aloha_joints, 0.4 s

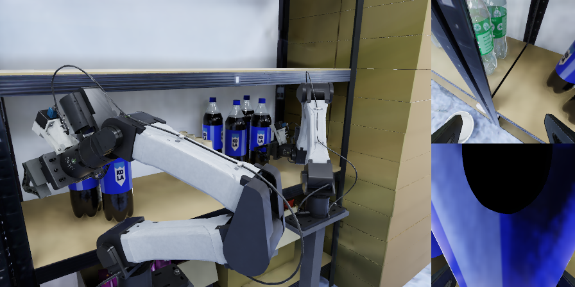R joints -41 120 37 78 -61 -3, 394 -422 103, 94 34 -4, 34 -94 -1, 91. L joints 30 17 35 -46 0 0, 171 369 217, 76 44 -48, 50 -87 0, 91. Camera -472 413 437, 79 -55 -26, -57 -82 0
[0.522, 0.302, 0.607, -0.799, -0.005, -0.005, 0.99, -0.719, 2.097, 0.644, 1.367, -1.072, -0.061, 0.99]

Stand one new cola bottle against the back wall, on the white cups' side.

[0.522, 0.302, 0.607, -0.799, -0.005, -0.005, 1.00, -0.719, 2.098, 0.646, 1.367, -1.068, -0.058, 0.96]
